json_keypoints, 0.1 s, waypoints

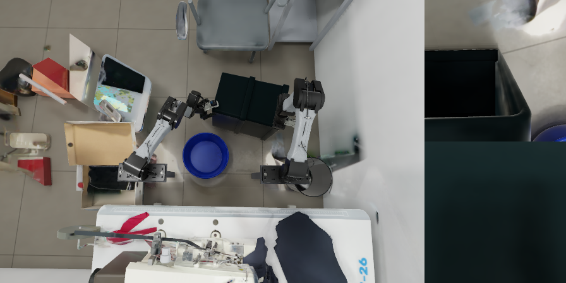R -404 -7 352, -14 76 -63, 98 21 3, 71. L -298 378 440, 6 18 -98, 97 -25 1, 0. Camera 18 -6 1705, -16 0 -99, -2 100 0
{"right": {"points": [-386.5, -98.2, 427.4, -448.1, -16.3, 350.2, -359.3, 2.8, 353.1]}, "left": {"points": [-304.4, 355.8, 557.6, -287.9, 375.5, 439.9, -307.2, 380.5, 439.8]}}

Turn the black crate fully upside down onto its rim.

{"right": {"points": [-389.0, -96.5, 430.2, -450.3, -13.3, 354.5, -362.5, 4.8, 356.4]}, "left": {"points": [-301.0, 361.4, 549.3, -286.4, 379.0, 431.0, -306.2, 384.0, 431.1]}}
